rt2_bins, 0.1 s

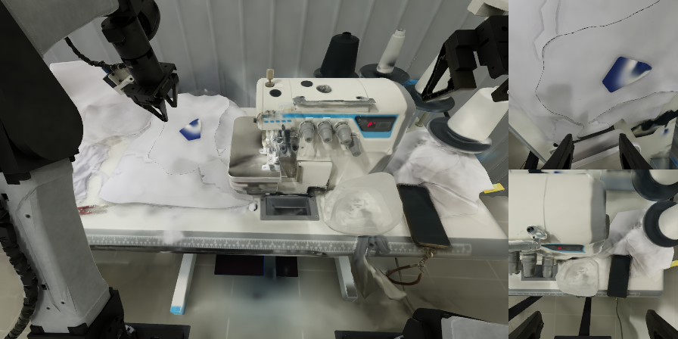R 274 -269 307, 47 1 -88, 1 -100 -1, 93. L 432 222 174, 17 -6 -98, 95 -26 19, 44. Camera -9 4 468, 66 3 -75, 3 -100 -2

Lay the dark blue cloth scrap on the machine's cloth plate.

0 128 128 128 128 128 128 0 137 125 116 120 134 149 166
